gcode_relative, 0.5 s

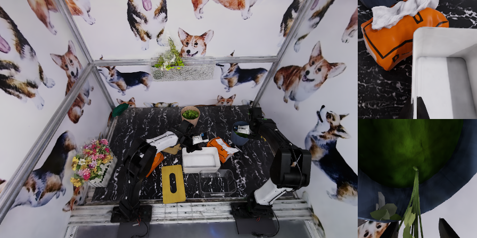R 383 -408 140, 35 -42 -84, 85 -23 47, 45. L 320 -71 87, -4 -72 -69, -100 1 5, 7. Camera -122 60 896, 64 -1 -77, -3 -100 -1

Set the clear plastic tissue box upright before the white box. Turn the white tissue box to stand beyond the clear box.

T1 G91 G1 X0.5 Y-0.1 Z-0.4 A0.2 B-0.2 C0.0 S46.3
T2 G91 G1 X-1.0 Y1.5 Z0.0 A0.4 B0.1 C0.0 S2.1
